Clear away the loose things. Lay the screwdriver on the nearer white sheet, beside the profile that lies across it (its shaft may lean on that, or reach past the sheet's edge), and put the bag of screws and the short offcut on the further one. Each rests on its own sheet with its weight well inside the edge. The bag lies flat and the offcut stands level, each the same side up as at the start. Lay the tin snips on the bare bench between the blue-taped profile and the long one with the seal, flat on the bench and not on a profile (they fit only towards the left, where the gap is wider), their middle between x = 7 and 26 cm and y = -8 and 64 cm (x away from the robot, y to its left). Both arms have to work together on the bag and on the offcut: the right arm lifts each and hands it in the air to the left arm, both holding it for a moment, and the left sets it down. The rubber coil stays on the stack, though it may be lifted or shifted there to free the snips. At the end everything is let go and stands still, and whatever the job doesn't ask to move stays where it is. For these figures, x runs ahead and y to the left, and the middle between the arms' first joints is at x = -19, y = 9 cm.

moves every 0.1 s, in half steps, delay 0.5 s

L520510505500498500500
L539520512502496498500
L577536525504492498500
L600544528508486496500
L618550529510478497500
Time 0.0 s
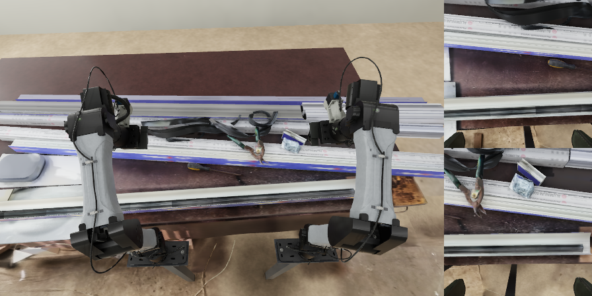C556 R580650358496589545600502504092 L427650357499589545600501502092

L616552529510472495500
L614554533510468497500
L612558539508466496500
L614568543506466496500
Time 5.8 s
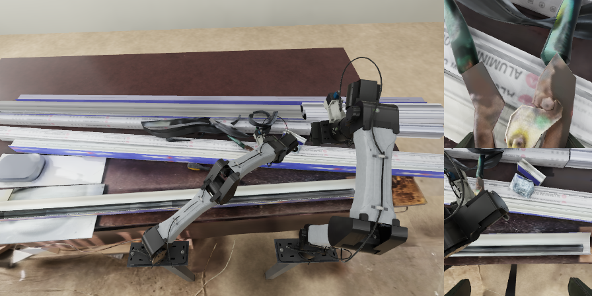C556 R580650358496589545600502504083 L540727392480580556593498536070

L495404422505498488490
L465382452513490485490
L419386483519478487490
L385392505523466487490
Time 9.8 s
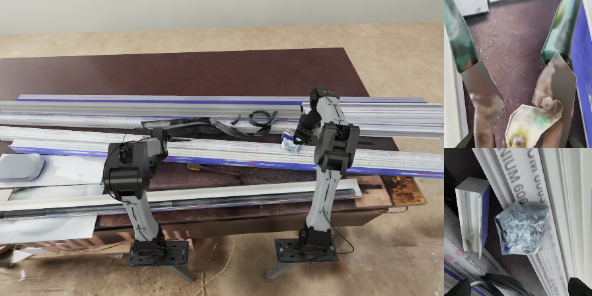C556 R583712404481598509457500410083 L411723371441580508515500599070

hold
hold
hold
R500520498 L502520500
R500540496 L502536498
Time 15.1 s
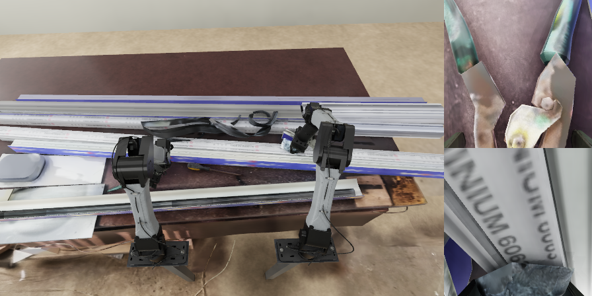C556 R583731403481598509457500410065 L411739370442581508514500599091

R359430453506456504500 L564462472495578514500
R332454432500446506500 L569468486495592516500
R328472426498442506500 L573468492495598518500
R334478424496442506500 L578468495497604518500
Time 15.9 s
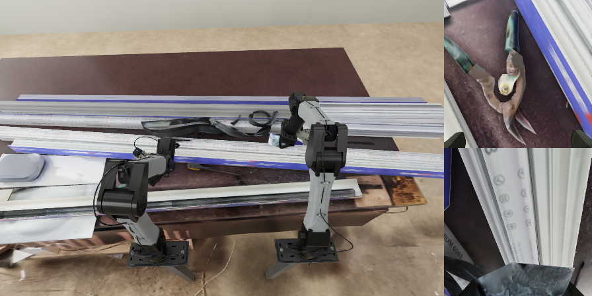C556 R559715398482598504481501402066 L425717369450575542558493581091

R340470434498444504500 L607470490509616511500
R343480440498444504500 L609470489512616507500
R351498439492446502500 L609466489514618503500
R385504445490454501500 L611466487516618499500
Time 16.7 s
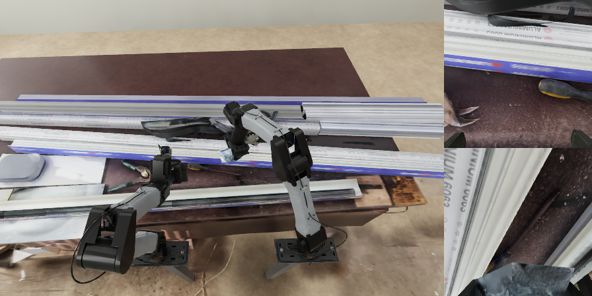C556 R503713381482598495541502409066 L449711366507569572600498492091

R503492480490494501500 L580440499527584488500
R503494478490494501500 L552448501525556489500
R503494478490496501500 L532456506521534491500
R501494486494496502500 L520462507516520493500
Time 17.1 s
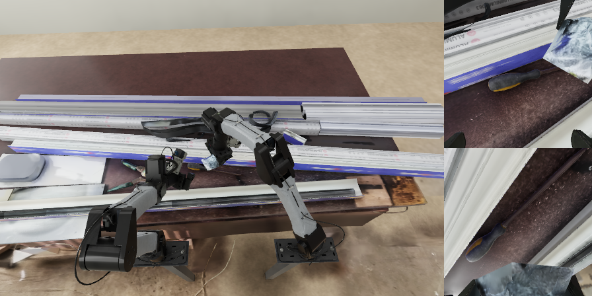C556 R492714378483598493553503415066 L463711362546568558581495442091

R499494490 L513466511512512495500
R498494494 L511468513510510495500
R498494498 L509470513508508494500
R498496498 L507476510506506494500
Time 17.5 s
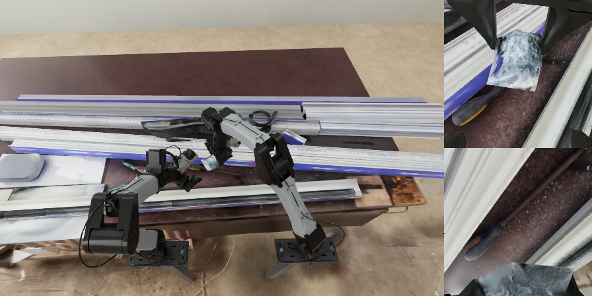C556 R492714377484598491555501416066 L472707360564562545560496420091

R498496500 L504486504
L502494500
hold
hold
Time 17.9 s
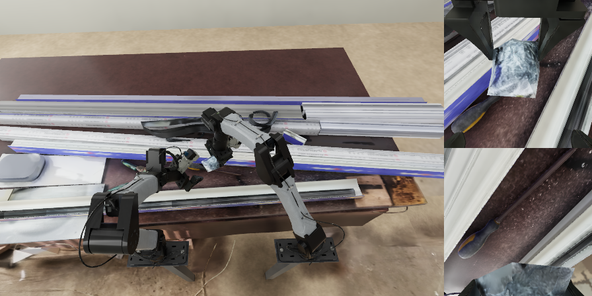C556 R492714376483598488556500417066 L473705361567560545557499418091

hold
L505510512500504502493
L515522523500508502493
L526534530500510502500
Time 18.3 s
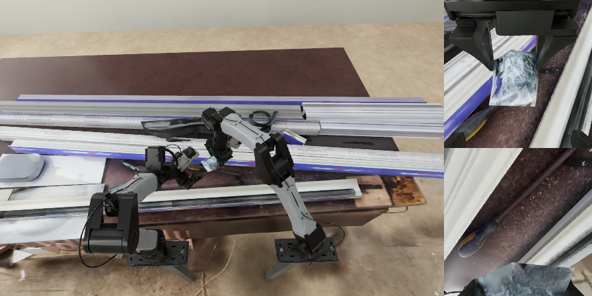C556 R492713376483598488556500417066 L473703362569558544555499417091

L534538530502510500500
L544536527502508500500
L547536523
L539530516
L527528514496496502500
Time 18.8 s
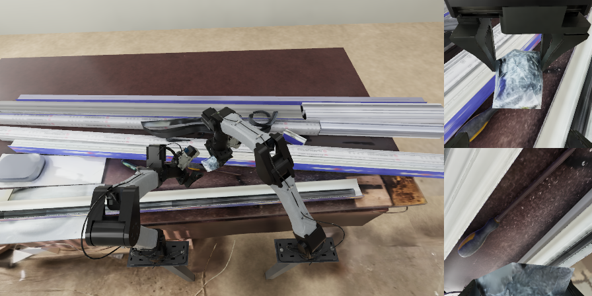C556 R492713376483598488556500417066 L474706365569558543554498416085

L513518509496494502500
L508512506496494502500
L504506504498496502500
L504506504
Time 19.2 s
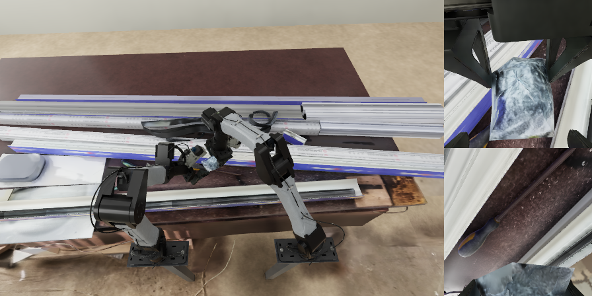C556 R492713376483598488556500417066 L481711369572557540548500412085

L504506504
L504506502
L502506502
L500504502
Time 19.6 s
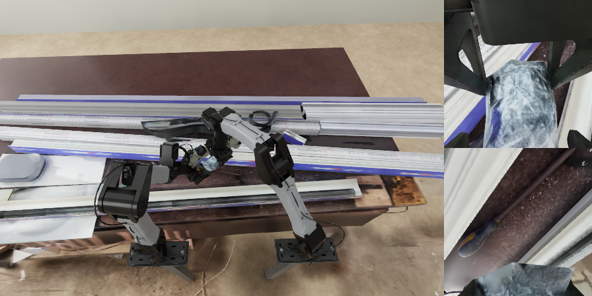C556 R492713376483598488556500417066 L482713370572557540549499413085

hold
hold
hold
L500500498500500500494
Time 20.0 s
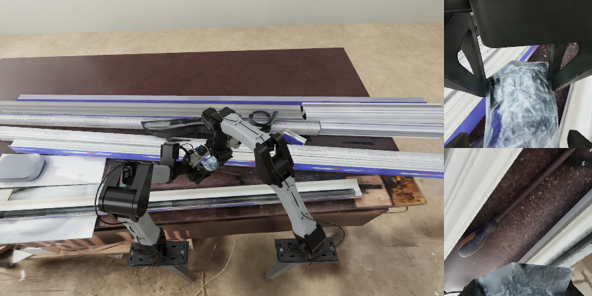C556 R492713376483598488556500417066 L483713370571557540549499413085

L500500498500500500494
L500500498500500500488
L500500498500500500488
L500500498500500500488
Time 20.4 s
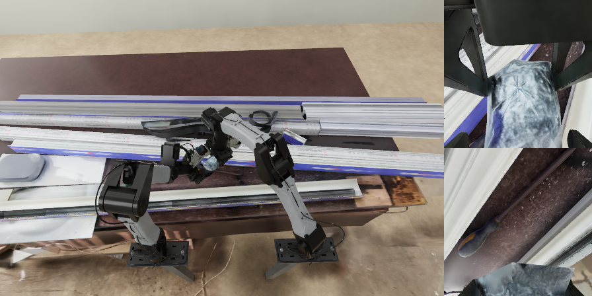C556 R492713376483598488556500417066 L483714371571558541550499414085

L500500498498500500488
L498500498500500500488
L496500500500498500488
L496500500500498500488
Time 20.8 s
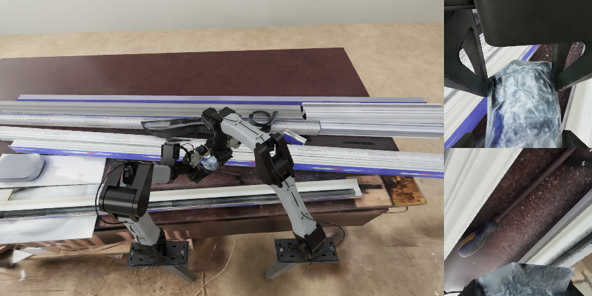C556 R492713376483598488556500417066 L483713371571558541550499414069

L498502500498498500494
L498502500498498500494
L498500500500500500494
L498502500500500500504
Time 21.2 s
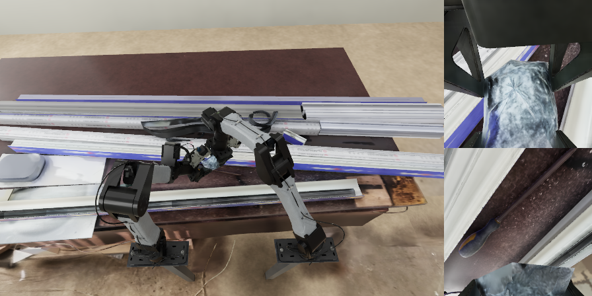C556 R492713376483598489556500417066 L483713370571558540550499413060

hold
hold
R500500498500500500515 L500500498500500500490
R500500498500500500515
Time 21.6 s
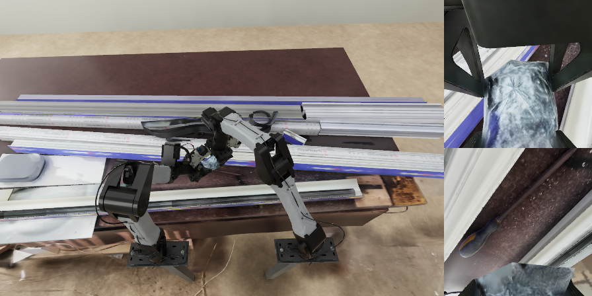C556 R492713376483598489556500417066 L483713370571558540550499413060

R502500498500500500509
L502500496
L502498496
L502500496
R513474513500502500500 L485500487
R524450528502506502500 L465502476500500500490
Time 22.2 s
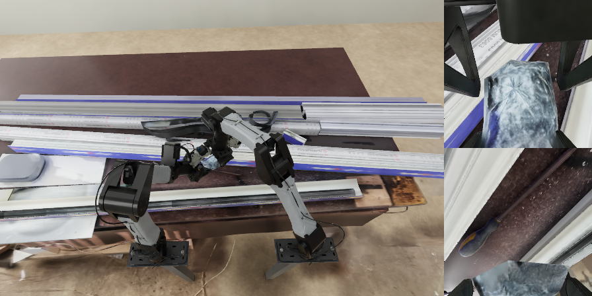C556 R492713376483598489556500417079 L483714371570558541551500414060

R541434547506508504500 L428504472500486500490
R559436558508508504500 L399498474504474500490
R602468530502522500500 L374490490508452498490
R632494504500536498500 L360490504510436499490
R648516501498550496500 L347492513506424498490
R647530519498560496500 L337496514500418500490
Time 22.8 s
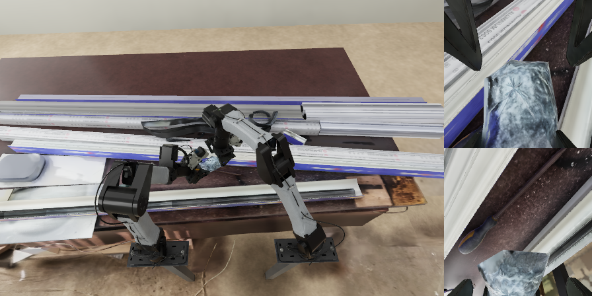C556 R495707377483598488553499415079 L477717368568560541554496416060

R640538539498564496500 L333498518498416500490
R640542542496564496500 L329496520500416500490
R645534551496564496500 L327496518500416500490
R653524555498564496500 L325502513496418498490
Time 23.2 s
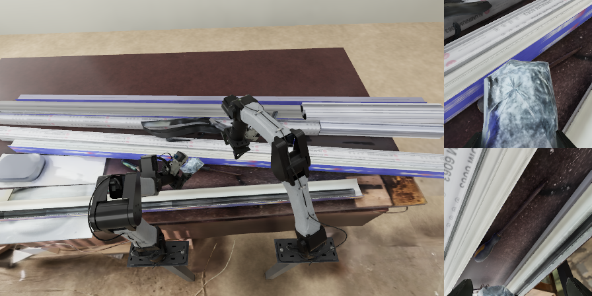C556 R515703380481598492539500408079 L455717367551558563578500437060

R656520564498564496500 L325508515494420496490
R656520572498562496500 L316494527500422500490
R651528583496558494500 L309480537504424504490
R651542585494556494500 L306478532504424504490
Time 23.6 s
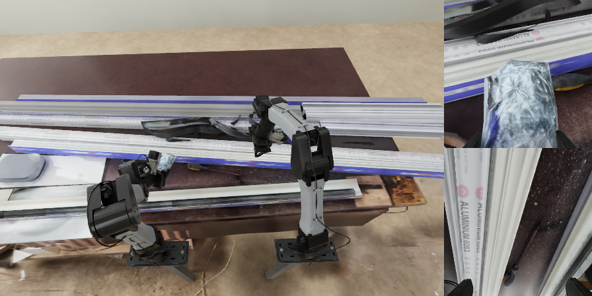C556 R536707387479598498510500400079 L431716370523557579596501471060

R647560583492554496500 L306480528504424504490
R643566585492554496500 L306480526504426506490
R616562569492544496500 L306482524504426506490
R589560555492534496500 L306486520502426504490
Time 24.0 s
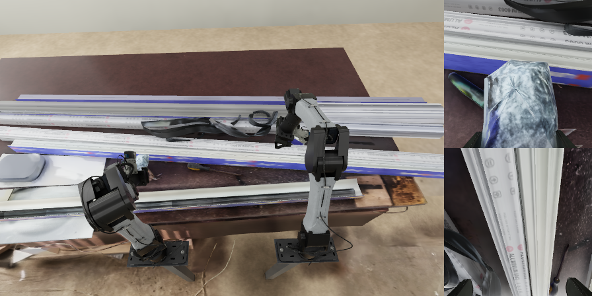C556 R565706400480597509472503404079 L402719372489560579599498516060

R552548529494522496500 L307492514502426504490
R527540518496512496500 L307494512502428506490
R510534503494508498500 L307498510502428506490
R510532505494506498500 L309500511502430508490
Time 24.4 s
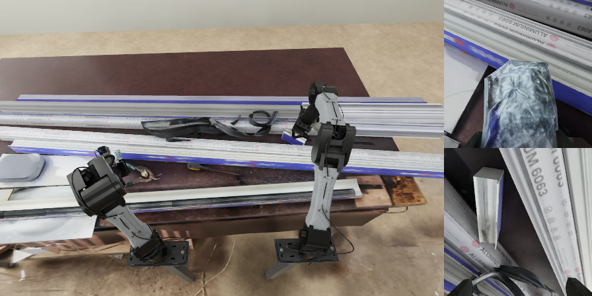C556 R588711413483598513447502415079 L374718377462559571588498548059

R508536500492504498500 L313502509504430508490
R508536500494504498500 L317504505503432510490
R506534496492502498500 L350500499503442510490
R502524494494502498500 L380494495503452510490
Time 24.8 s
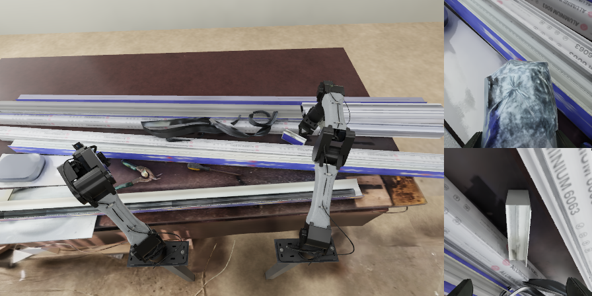C556 R594713417484598514440502420079 L347721382442561554568498574059

R502516496 L423484489503466510490
R500506496 L451476489503478510490
L469476488501484510490
L473478488500488508490
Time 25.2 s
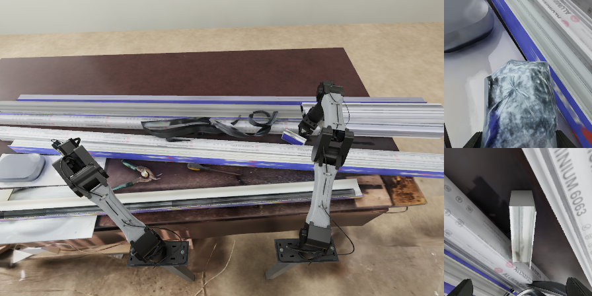C556 R594715417485598513439501421079 L321727386429561535544499590059

L475480488500488508490
R500494500 L475480490500488508490
R500492502 L479484491500490506490
R500490502 L487490491498494504490
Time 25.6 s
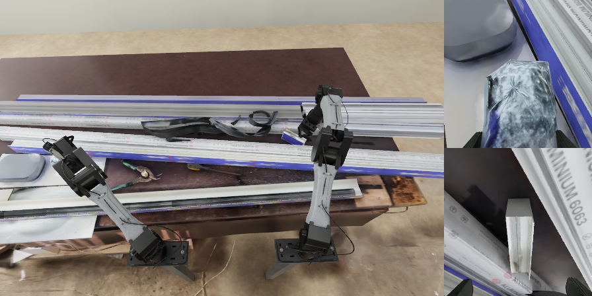C556 R595718417486598511438500421079 L315728386426560529535498594059

R500490502 L494500494
R500490502 L500504496
R500488502
R500486502
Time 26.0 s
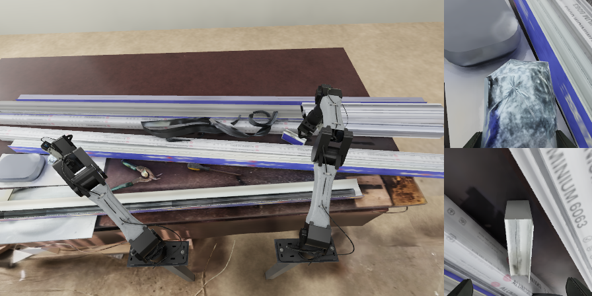C556 R595719416486598510438499421079 L312725386423558527532499595059

R500486502
R500488502502500500465 L504524498
R500490502502500500465 L508548494
R500514504500498500483 L508576494
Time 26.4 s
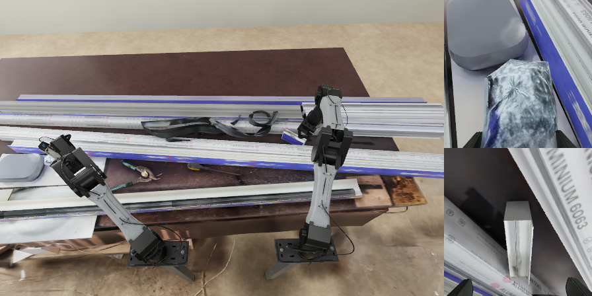C556 R595719416486598510438499421079 L311725385422558525530500595059

R498534504 L513602489494502496490
R498562504 L515598487492502494490
R494584496496496500500 L515578487494502494490
R494580492496496500500 L511540491
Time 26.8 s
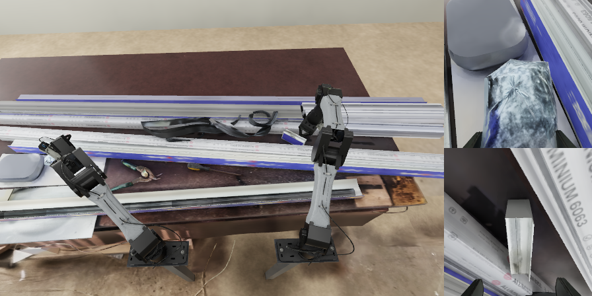C556 R595718416486598511438500421045 L311726385421556525530499595059

R494568492 L506514494
R494548494 L506508494
R494536496 L508510494
R494526496 L508510494
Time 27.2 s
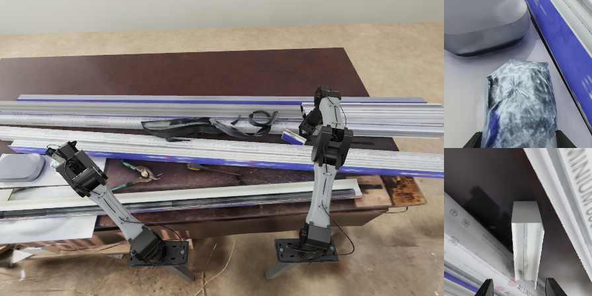C556 R595725418486598513438502421045 L311739384422558524530500595059

R494522494 L508510494
R494520494 L508510492
R494520494 L506508494
R494520494
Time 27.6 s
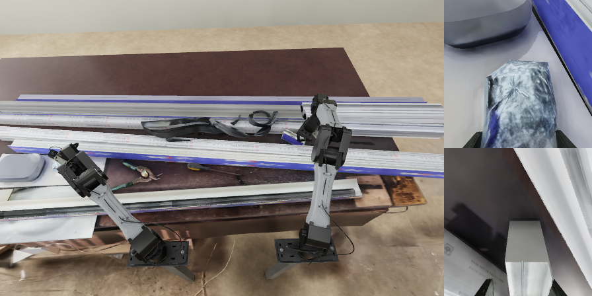C556 R595733418487598513438502421045 L311740384422557525530500595059

R494520494 L500494504
R494516496 L502494504
R496514498 L502494504
R496512498 L502494504
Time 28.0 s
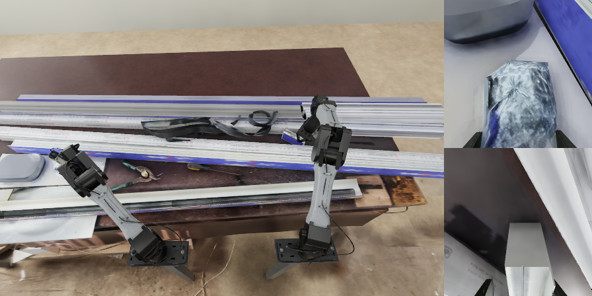C556 R595733418486598513438502421045 L312742383422558524530500595059

R498512498 L502494504
R500512496 L502494504
R500512498 L502496504
R500512496 L500496502
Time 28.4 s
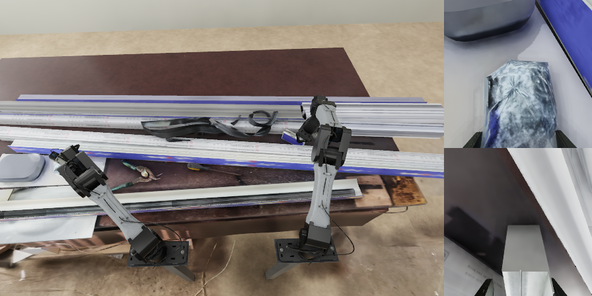C556 R595734417487598512439502421045 L312742383422558524530500595059

R500510496 L500496502
R500510496 L500496502
R500510496 L500496502
R500506498 L500496502
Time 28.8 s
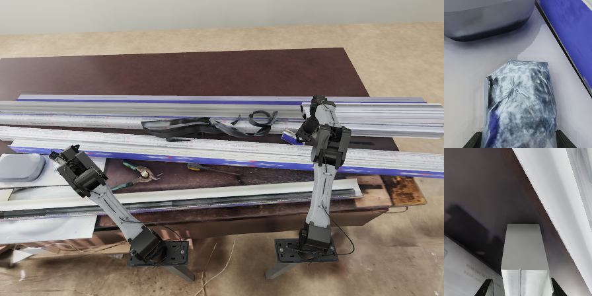C556 R594734417487598512440502420045 L312742383422558524530500595059

L500496502
L500496502
L500496502
L500496502
R500498500500500500460 L500496502500500502518
R500498500500500500460 L500496502500500502518
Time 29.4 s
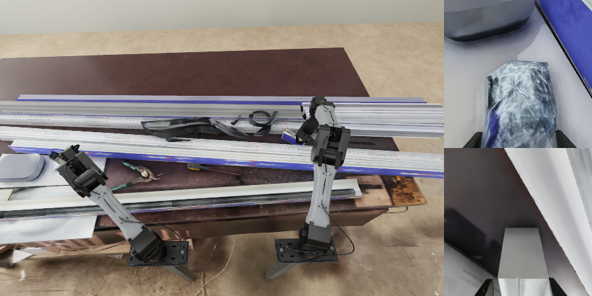C556 R594736417486598511440501420045 L312742383422558524530500595059

R500498500500500500472 L500496500500500500512
R500498500500500500471
R500498500500500500471
hold
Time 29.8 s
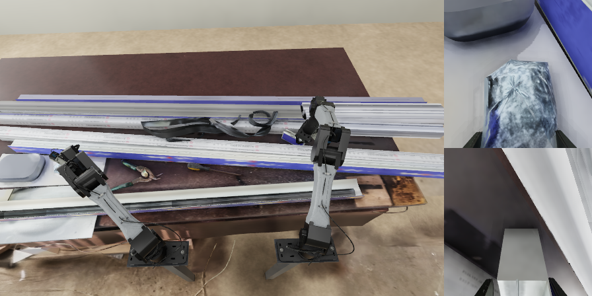C556 R594736417486598511440501420030 L312742383422558525530500595064

R513454509506502498490 L502460500502498502500
R525410516512504497490 L502424502
R527370518516502497490 L524390507504504504500
R521340519520502495490 L543370513504508506500
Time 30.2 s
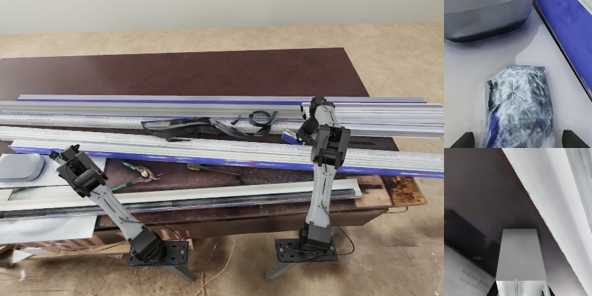C556 R594736417486598511440501420030 L312742384422558525531500595076

R484348493514492497490 L586398497500522500500
R448364473510482499490 L621434487494538496500
R419386449508470500490 L641468482492554496500
R390414431504462500490 L645484487492564496500
R374438430506454500490 L651494495492572496500
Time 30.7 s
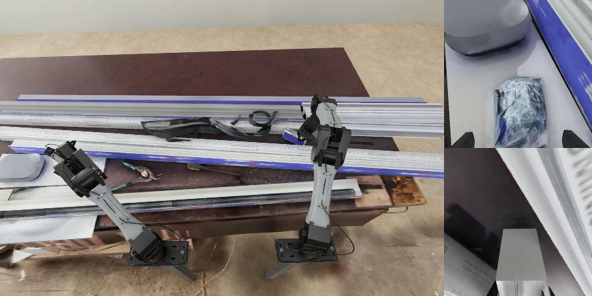C556 R595728415486599508440498420030 L314726382422556526531499595076

R372448436510450501490 L656498503494578498500
R364454438510446503490 L666500506496582498500
R358458435510446503490 L676502505496584498500
R349460439510444505490 L682502505496584498500
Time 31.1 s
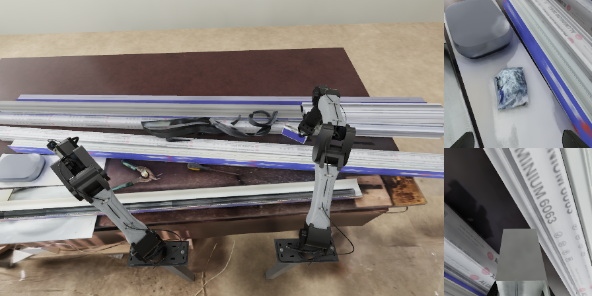C556 R585714407485599505449497414030 L334715377429558541550501587076

R345462441510442505490 L684498505498586500500
R343464448512442507490 L686496501498586500500
R343466452512442507490 L689498493496584498500
R342466458510442507490 L689496491496584500500
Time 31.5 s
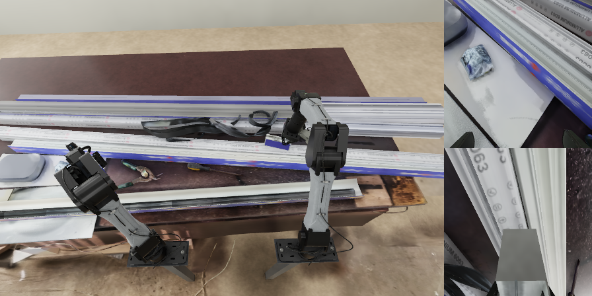C556 R562712395485599500476496403030 L359713374450560562578501563076

R340464464508442506490 L685490491498584500500
R339466478509444509490 L683486489500582500500
R339480482506444508490 L681484485500580500500
R373490486502454506490 L681484483500580500500
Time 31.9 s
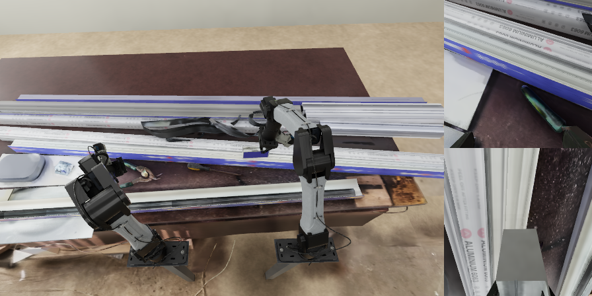C556 R535712385486599494509496401030 L388710372479562576597501526076

R398490494504464506490 L677484481498578500500
R444484503504480508490 L676482479498578498500
R473480508506490508490 L674480478498576498500
R490478507504496508490 L667470484502574498500
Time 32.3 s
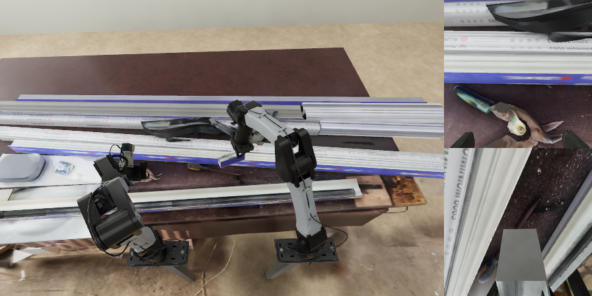C556 R509709379487599492541498409030 L417707370511563576599501484076

R492480506502498506490 L661460490504572498500
R492480506502500506490 L630460498506558498500
R492480508504500506490 L602468502504544498500
R494486504502500506490 L558486505500526498500
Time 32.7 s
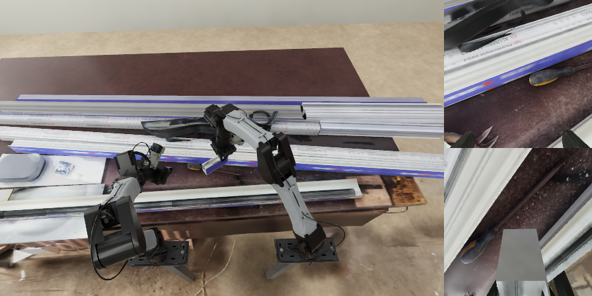C556 R497710377488599490554498416030 L443705365538566565586500450076

R496488502 L530496508496514498500
R496488502 L513502509496506498500
R496490502 L511500509496506498500
R500492502 L511500511496504498500
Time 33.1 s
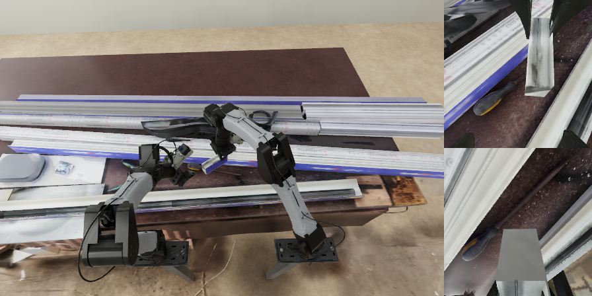C556 R496709378488599491556499417030 L469700362560565547561502420076

R500494502 L511500511496504498500
R500494502 L510500507496504496500
R502494502 L506500504
R502494502 L504500502
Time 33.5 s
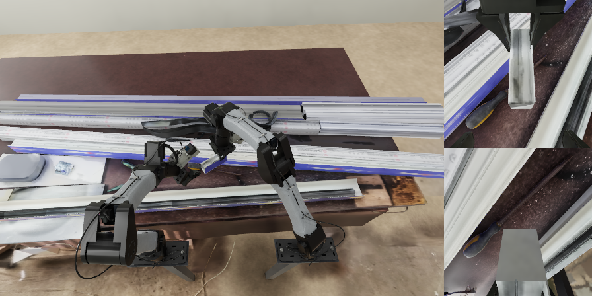C556 R495709378486599490556500417030 L471699361561565545557502418076

R502496502
R502496500
R500496500
R500496500
